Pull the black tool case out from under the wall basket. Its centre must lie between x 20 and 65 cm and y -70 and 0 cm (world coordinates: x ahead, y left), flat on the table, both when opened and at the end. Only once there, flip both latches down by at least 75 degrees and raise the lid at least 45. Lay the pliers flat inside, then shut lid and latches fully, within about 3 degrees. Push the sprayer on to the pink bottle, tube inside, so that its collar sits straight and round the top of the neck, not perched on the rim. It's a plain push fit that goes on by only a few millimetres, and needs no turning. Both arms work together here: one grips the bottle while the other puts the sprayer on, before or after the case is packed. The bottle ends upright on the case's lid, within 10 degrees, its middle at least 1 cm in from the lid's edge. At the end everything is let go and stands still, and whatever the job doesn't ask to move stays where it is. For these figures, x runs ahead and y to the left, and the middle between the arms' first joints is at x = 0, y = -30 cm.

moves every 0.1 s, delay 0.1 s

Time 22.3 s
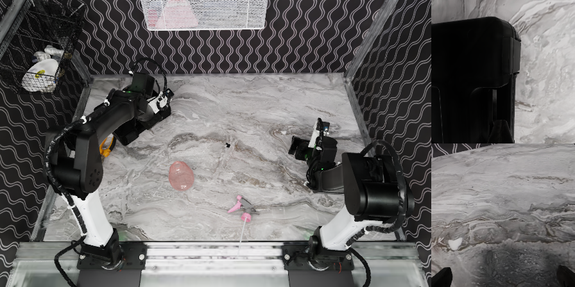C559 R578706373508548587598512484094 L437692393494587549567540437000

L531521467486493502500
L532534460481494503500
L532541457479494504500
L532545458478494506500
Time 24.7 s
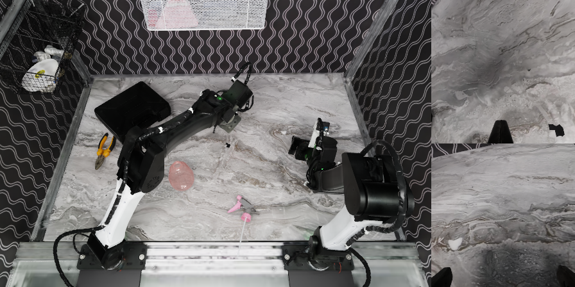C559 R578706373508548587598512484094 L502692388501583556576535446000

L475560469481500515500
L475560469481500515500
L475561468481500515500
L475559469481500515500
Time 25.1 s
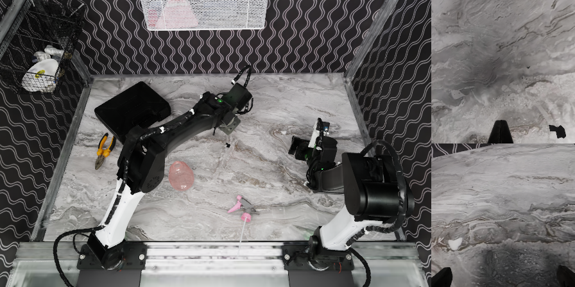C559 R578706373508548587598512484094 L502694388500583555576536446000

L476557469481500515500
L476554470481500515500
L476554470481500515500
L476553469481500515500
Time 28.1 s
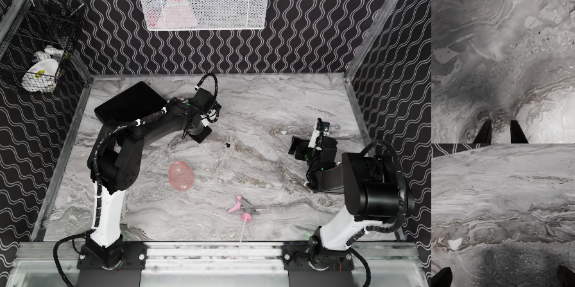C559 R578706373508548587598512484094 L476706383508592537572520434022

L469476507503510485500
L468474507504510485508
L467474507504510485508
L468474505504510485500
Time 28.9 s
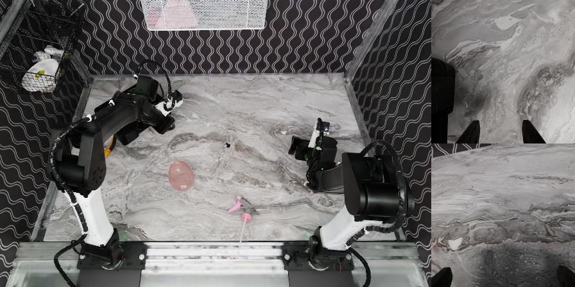C559 R578706373508548587598512484094 L450699388532588535571502430040

L475481507505506490500
L481482508506506492500
L487482509506505493500
L493486506505505495500
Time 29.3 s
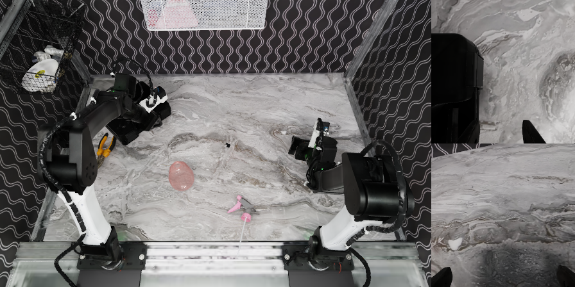C559 R578706373508548587598512484094 L441696391538585536571498429040

L496493505503504496500
L497499504502503497500
L496502505501502497500
L494505505501502497500
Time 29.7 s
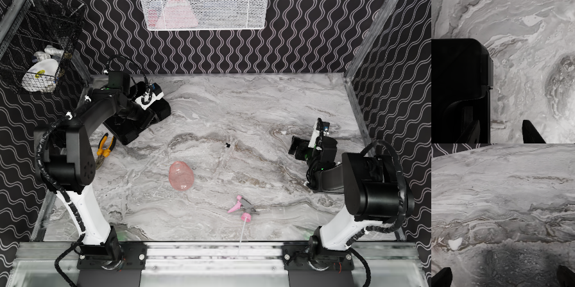C559 R578706373508548587598512484094 L439695392539584537570499429040

L494505506501501497500
L494504506502501498500
L495502507502501498500
L497500507503502498500
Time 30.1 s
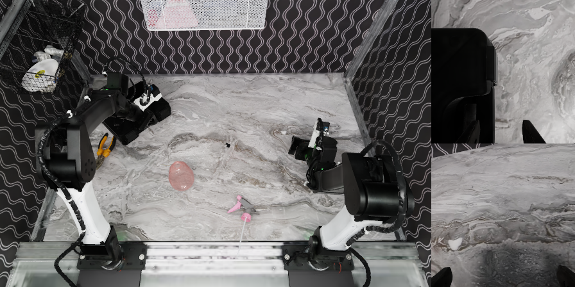C559 R578706373508548587598512484094 L437698392539585536571497430040

L497498507503502498500
L498498505503502498500
L499497505503502497500
L500497504503502497500
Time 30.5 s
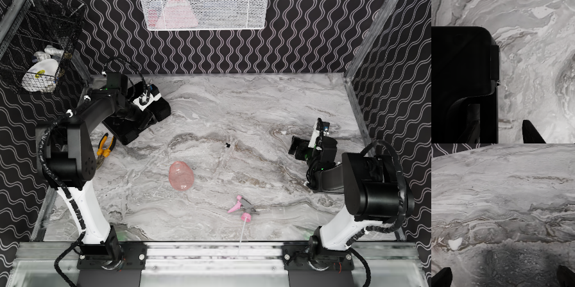C559 R578706373508548587598512484094 L436698393539585536571497430040

L500498504503502497500
L500498504503502498500
L501499502
hold
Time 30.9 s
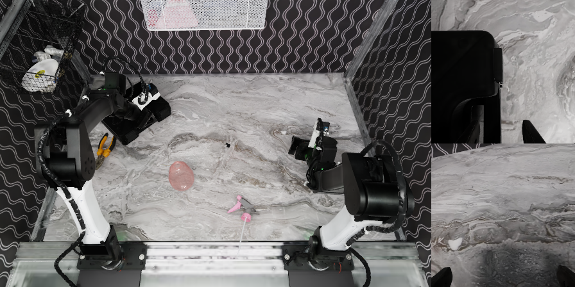C559 R578706373508548587598512484094 L436697394541583538570498429040

hold
L500502499
L500502498
L500502498
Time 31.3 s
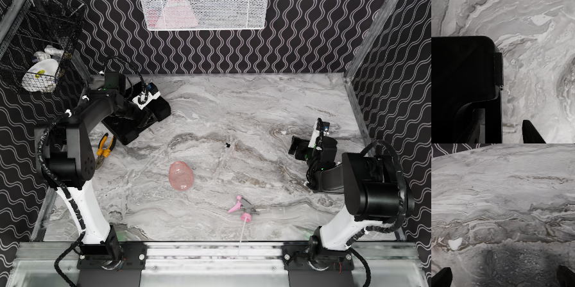C559 R578706373508548587598512484094 L437697395542582538570498428040

L500502498
L500502498
L500502498
L500502498
L499502498
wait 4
L500501500499500500513
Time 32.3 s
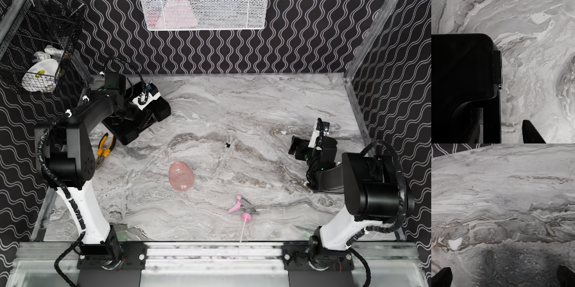C559 R578706373508548587598512484094 L437698394542582538570498428040

L500503500499500500513
L499505502500500500507
L499506504502500500500
L500510504
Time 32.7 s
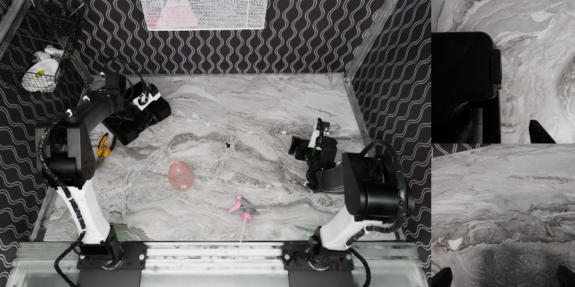C559 R578706373508548587598512484094 L437699394542583537570497428053

L500513503
L500518502501500500500
L500522501500500500500
L500515502
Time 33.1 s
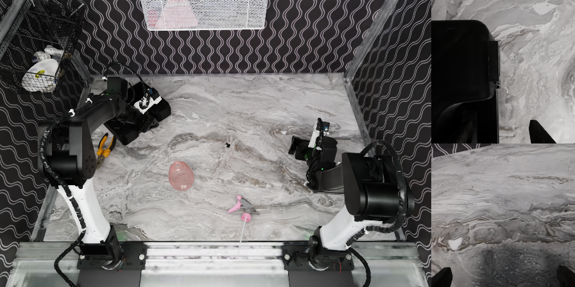C559 R578706373508548587598512484094 L437704393542583537569496428053

L499508503
L498507502
L498507501
L494505504499497501460
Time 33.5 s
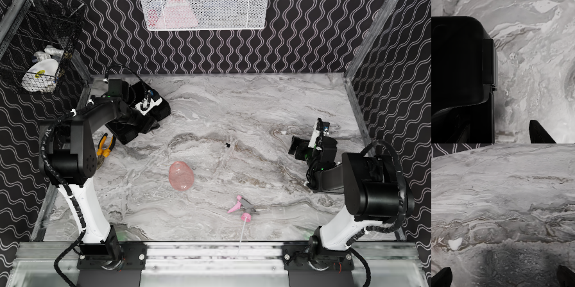C559 R578706373508548587598512484094 L437705394543582538569497428053

L490504508499496501460
L492502505499497501466
L495501502498497500483
L495496497496497501483
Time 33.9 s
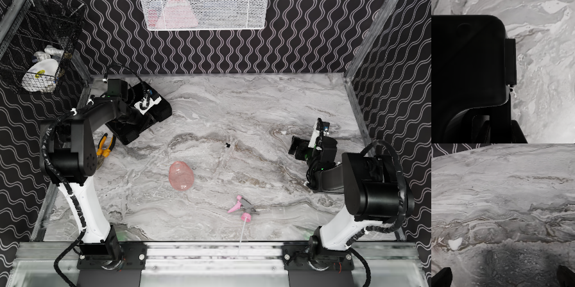C559 R578706373508548587598512484094 L436705396542582539570499428018

L494492493495497502483
L495473497498497502490
L495453502502497503490
L495455503502497503490
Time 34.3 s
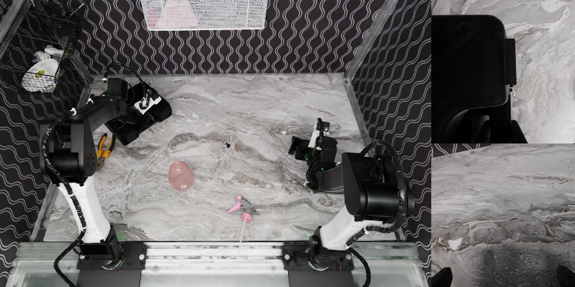C559 R578706373508548587598512484094 L436704395542583538570497428018

L496460503504498503490
L496463505506498502490
L497464506507498502490
L497464506507498502490
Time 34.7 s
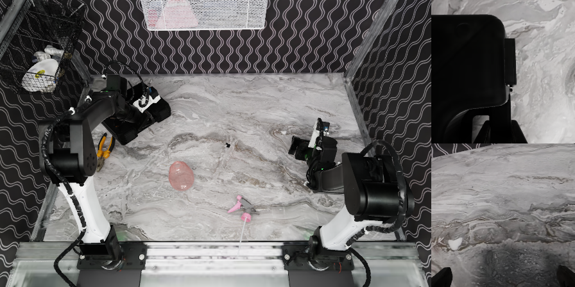C559 R578706373508548587598512484094 L435703394541584535570495429018

L497464506507498502490
L497466508508499502490
L498469512509500502490
L500473517511501501490
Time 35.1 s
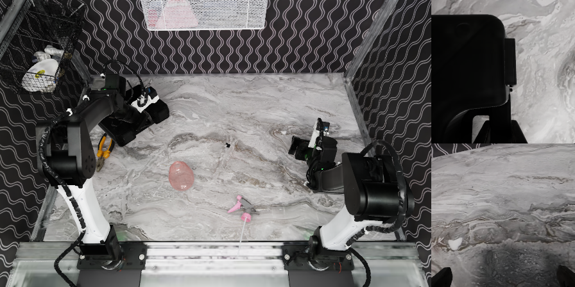C559 R578706373508548587598512484094 L434700391539586532572493431018

L501478518511501501490
L501486514509501500490
L501494510506501500490
L501499507504501500490
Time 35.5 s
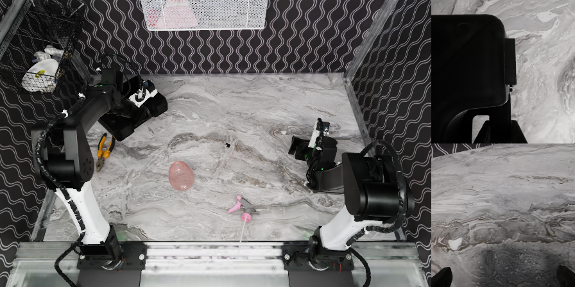C559 R578706373508548587598512484094 L434694395538584539573499431018

L501501504
L501502502
L501503501
L501503499
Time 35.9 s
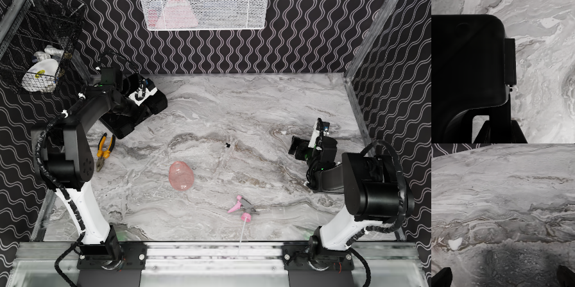C559 R578706373508548587598512484094 L434693396538583541573501431018

L501504498
L501504497
L501504497
L511503499500498499490
L521501501501494499490
L533500498501494498490
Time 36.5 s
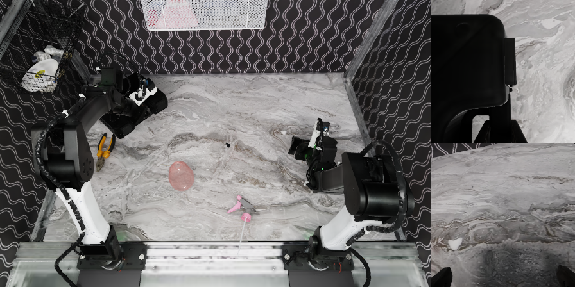C559 R578706373508548587598512484094 L435694396538583542573501431018

L543497495502494498490
L545493494503495498490
L542491494503494498490
L539491496503493498490
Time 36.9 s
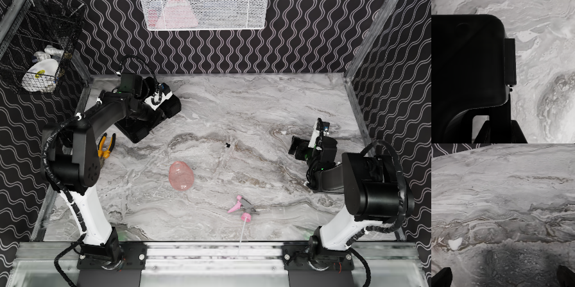C559 R578706373508548587598512484094 L451696392539582541573500431018

L536493496503492499490
L536496494502492500490
L537498493501492500490
L536498493501492500490
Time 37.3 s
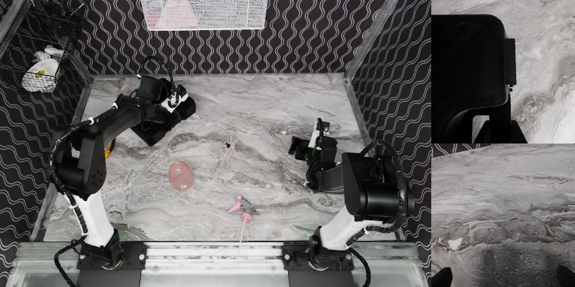C559 R578706373508548587598512484094 L465695389540581543574499432018

L535498494501492501490
L535499494501491501490
L534500495501491502490
L535500498502491502490
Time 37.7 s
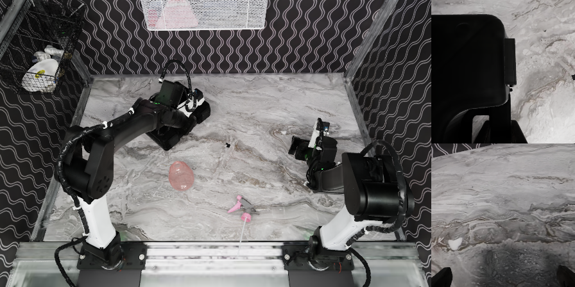C559 R578706373508548587598512484094 L477695385540581543574499433018

L537500501502491501490
L538500504502492501490
L524505508502492502490
L524513507501494502490
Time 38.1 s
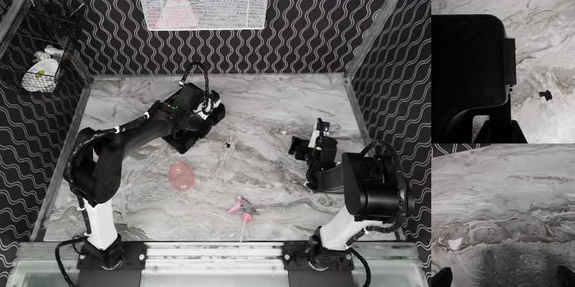C559 R578706373508548587598512484094 L493692381542579545574499433018

L524519506501495501490
L521519507501495501490
L515524508501496501490
L509526509501496500490
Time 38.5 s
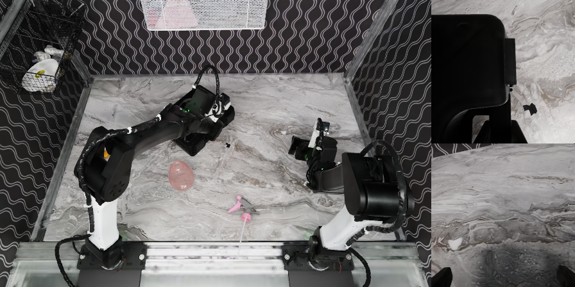C559 R578706373508548587598512484094 L500696379543579543574497433018

L503526511501495500490
L499528509500495502490
L495531504498495503490
L493533502497495504490
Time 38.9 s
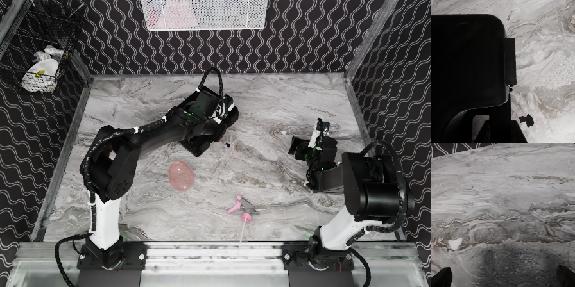C559 R578706373508548587598512484094 L502698381545577546574497433018

L491534501496495504490
L492532501496496504490
L492531501497496504490
L493530501497496504490
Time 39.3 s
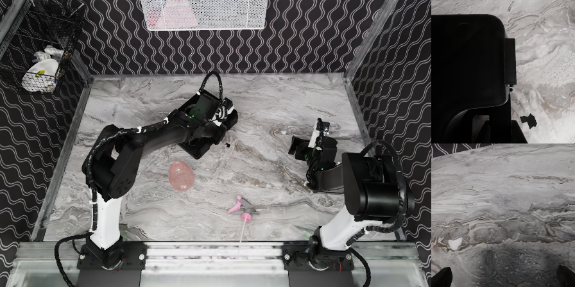C559 R578706373508548587598512484094 L501702381544578544574496433018

L493529501497496504490
L493527501497496504490
L493524501497496504490
L493523501497496504490
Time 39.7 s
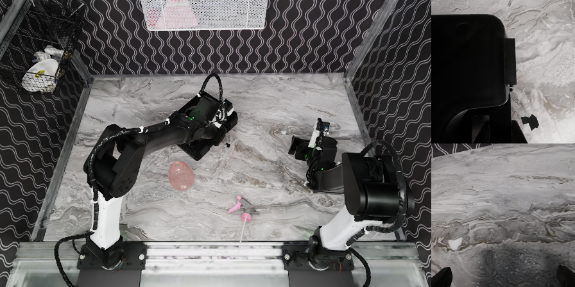C559 R578706373508548587598512484094 L501703380544578544574496433018

L493522501497496504490
L493522501497496504490
L493522501497496504490
L493520501497496504490
L494514500498497503490
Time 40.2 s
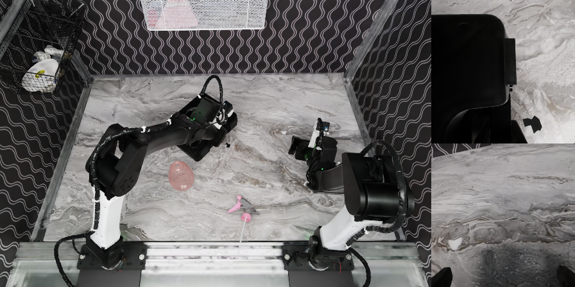C559 R578706373508548587598512484094 L501706381542579545575498434018

L495511498497498502490
L496510496496499501490
L496510496497499501490
L496510496497499501490
L497510496497499501490
L497509496497499501490
L497509496497499501490
L497509496497499501490
L497509496497499501490
L498504498498500501505
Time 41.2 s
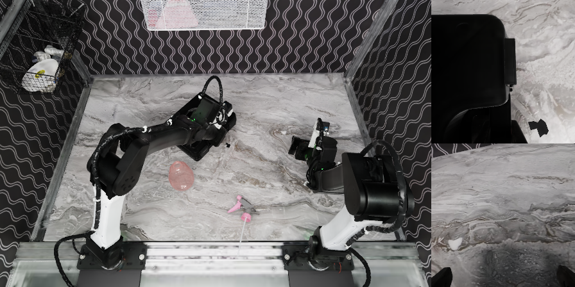C559 R578706373508548587598512484094 L501706382541579546576499435018

L500500500500500500500
R495504496497498499500 L500500500500500500514
R490508492493496498500 L500500500500500500514
R481510488489493497493 L499485498498500502510
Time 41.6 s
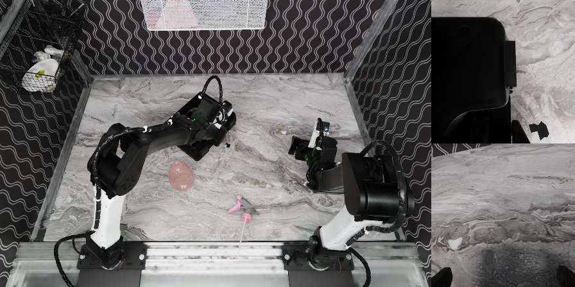C559 R577707372508550586598512484094 L501706383542578547577498436030

R474508486487490495493 L496472495497500504500
R473504486488489494500 L496460495497500504500
R468500487489487493495 L496459493497501503500
R463497488489485493495 L495462490497502503500
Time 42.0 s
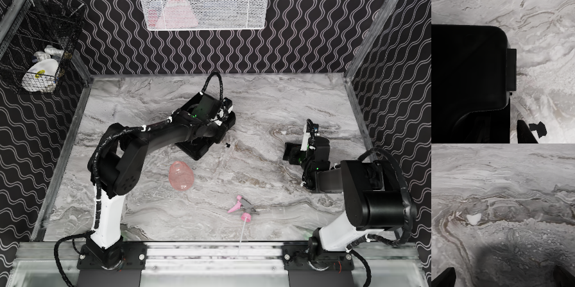C559 R568709368500559581600508495086 L501702383538580546578498438031

R468495490490487494500 L495467489498503503500
R468494491490487493495 L492459490500502501500
R467494489490487493495 L489450493503501499500
R469496489491488493500 L490447495504501498500
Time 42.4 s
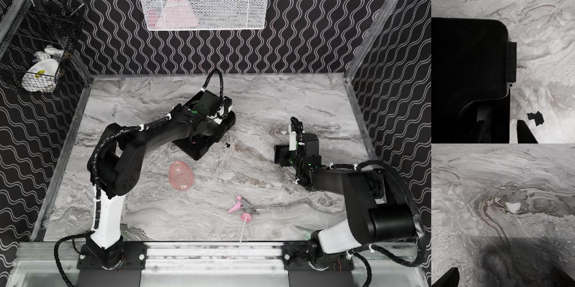C559 R558708366491565575600504508080 L499701381535583542579498438031

R468494488491487493495 L480448496506499497507
R467493488490486492495 L471455493506498497507
R471492490491488493500 L470463491506498497500
R472492491492488494495 L466471490505497498505
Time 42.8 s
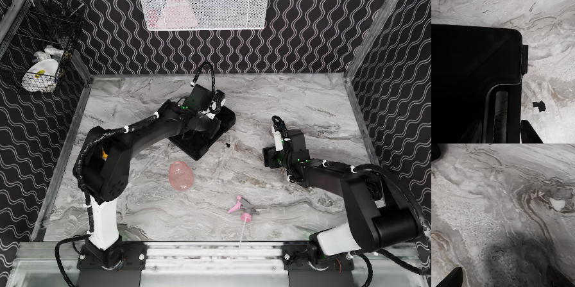C559 R545707363484572567597500523074 L492693381535581546581498442037

R474494489492488494495 L466476489505497498505
R471494488491487493500 L462481487504497499500
R478496490493490494500 L473480490505499498500
R478498490492490494495 L473478492505499498505
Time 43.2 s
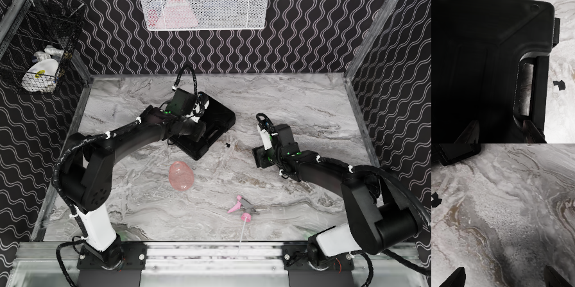C559 R534703361478577560593498537070 L478693378531582549586498449042

R477502488490489493495 L472479490506499498505
R470501487489487493500 L464481487505498498500
R478499490492490495500 L474480490505500499500
R479500488491490494495 L475480491506501499505
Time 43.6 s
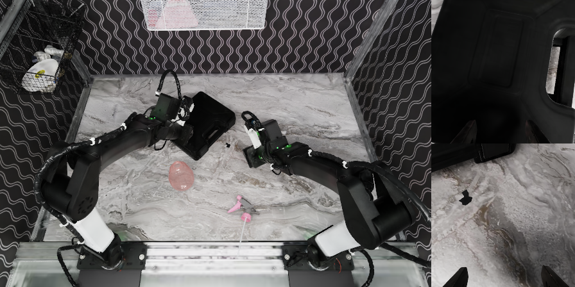C559 R527702359476581553589497546066 L467694375528581551589498455046

R477501486490489494495 L474482490506501499505
R469499486489486493500 L465485486505500499500
R477500488491489495500 L475483490504502499500
R479500486491489495495 L478482491505503499505
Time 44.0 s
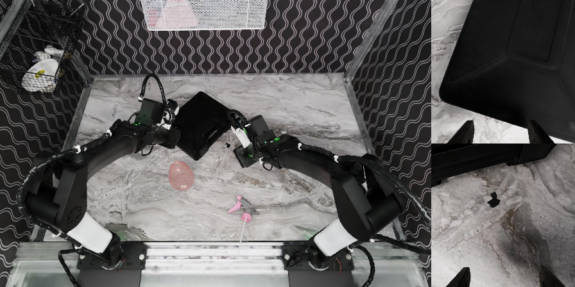C559 R517700357473586544582496557061 L454695373523581554592499462050

R478501484489488494495 L477484489505503499505
R470500483488485493500 L468488485504501499500
R477499486491488495500 L477486489504502499500
R479500488492489495500 L479485490505503499505
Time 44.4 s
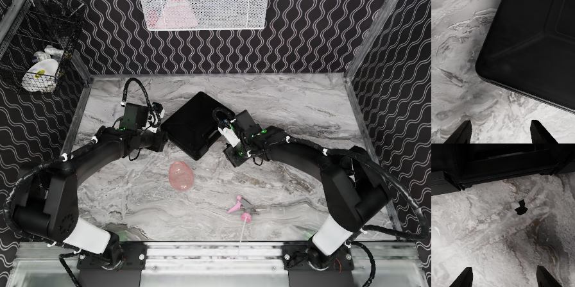C559 R508699356472589535575497566057 L443695370520581556595499468055

R477500490492490495500 L477486490505504499505
R468498493492488495500 L469488486505502499500
R466500496494489497495 L464488487505501499505
R472503497495491498495 L467488487505502499505
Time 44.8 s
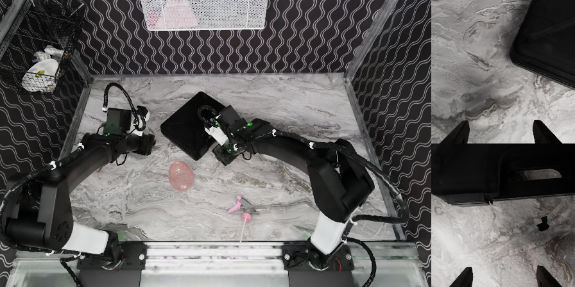C559 R501698356472591530570498572056 L433696368518580557596499472060

R476506500496493498500 L468489488505502499500
R481511501496495498500 L468489488505502500505
R485514501496496497500 L468490488505502500500
R489517499496497497500 L468489489506503500500
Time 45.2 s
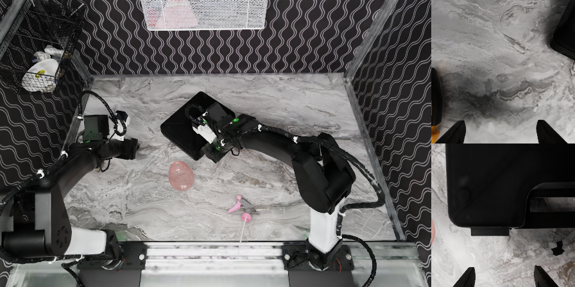C559 R492701358471592526566499575052 L416698364513580559598498482068

R493512498497498498500 L468490489506503500500
R495507497497498498500 L469490490506503500500
R496501497 L472489491506503500500
R496500497 L484488494506505501500
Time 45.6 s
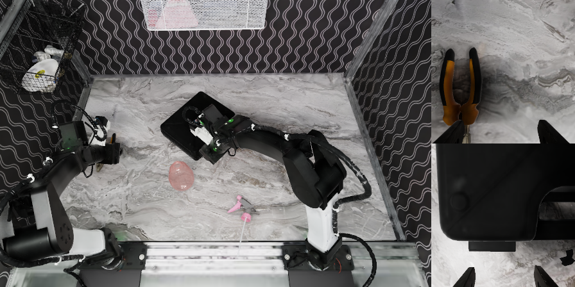C559 R491703358472593525565500576052 L402699360508579561599498490068

R498501496 L489489495505505501507
R498502495498498499500 L492491495504505500507
R499502495 L490491495503503500500
R499502496 L492493495503503500500
